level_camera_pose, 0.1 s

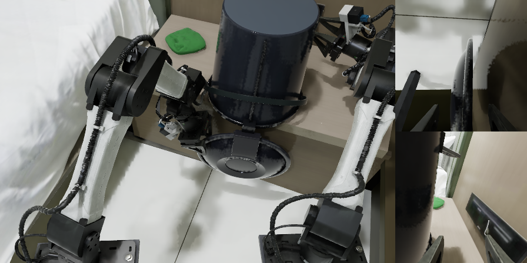R 327 540 762, -79 -10 61, 61 -29 74, 49. L 23 790 551, 41 91 -8, 28 -4 96, 59. Camera 702, 0 80 60, 100 0 0
R582635441421490561561471574049 L506698388541591492528496596059

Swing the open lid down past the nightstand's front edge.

R582635441421490561561471574050 L505695387541591490529498596060
